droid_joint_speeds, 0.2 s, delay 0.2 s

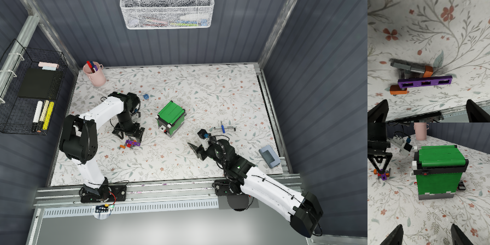R joints 45 30 10 0 0 0, 193 -118 131, 67 65 -35, 70 -72 0, 58. L joints -21 108 76 -75 7 -3, 245 186 58, -30 -1 -95, -29 -95 10, 93. Camera -146 -48 965, 46 -3 -89, -5 -100 0

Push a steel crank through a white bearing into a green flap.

[0.00, 0.00, 0.00, 0.00, 0.00, 0.00, 0.38, -0.18, -0.31, -0.53, 0.54, -0.27, -0.22, 0.00]
